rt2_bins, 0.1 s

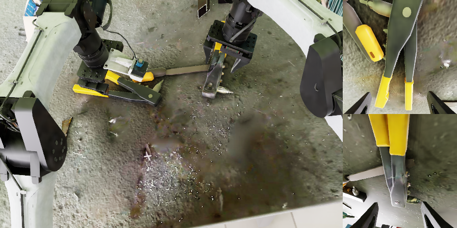R 468 -104 62, -8 34 -94, -47 -84 -27, 62. L 491 168 67, 9 -1 -100, -90 43 -8, 80. Camera 3 -3 718, 48 5 -88, -15 -98 -14

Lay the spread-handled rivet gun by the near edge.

0 128 128 128 128 128 128 89 129 128 127 128 127 128 39
